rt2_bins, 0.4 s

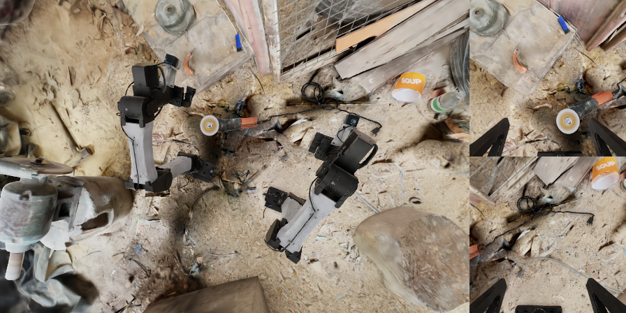R 271 -268 302, 46 2 -89, 1 -100 -2, 95. L 280 275 310, 50 1 -87, -1 -100 -1, 95. Camera 158 -122 1091, -5 17 -98, 34 -92 -18

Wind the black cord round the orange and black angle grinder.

0 141 110 108 128 131 116 115 122 120 115 129 132 103 0
